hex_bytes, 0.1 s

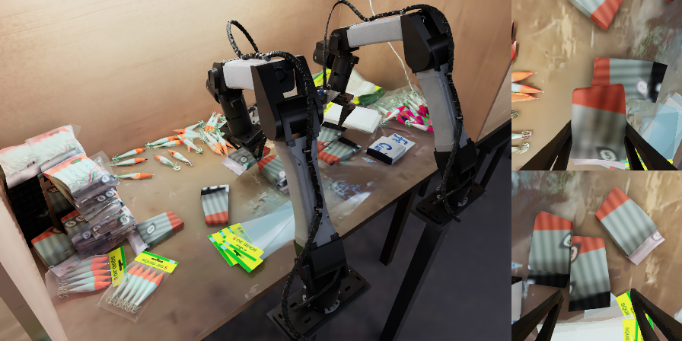R 211 640 998, -22 95 -24, -81 -4 59, 88. L -20 619 805, 21 97 13, 73 -6 -68, 62. Camera 705, 0 65 76, 100 1 0

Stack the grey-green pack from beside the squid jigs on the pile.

8008008008008008000DD81286C80486080368E71E
